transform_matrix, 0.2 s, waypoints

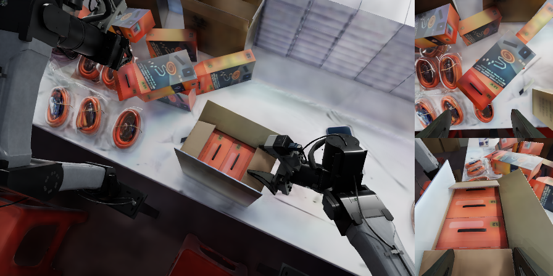R 215 -34 199, 1 91 -41, 100 -4 -6, 70. L 275 364 307, 48 0 -88, -2 -100 -1, 71. Camera 2 -2 805, 32 15 -93, 43 -90 0
right matrix: 0.073 0.997 0.013 0.215 0.411 -0.042 0.911 -0.034 0.909 -0.061 -0.413 0.199; gripper: 0.070
left matrix: 0.876 -0.018 0.481 0.275 -0.019 -1.000 -0.002 0.364 0.481 -0.008 -0.877 0.307; gripper: 0.071

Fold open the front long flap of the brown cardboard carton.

right matrix: 0.044 0.998 0.045 0.199 0.386 -0.058 0.921 -0.023 0.922 -0.023 -0.388 0.212
left gripper: 0.070
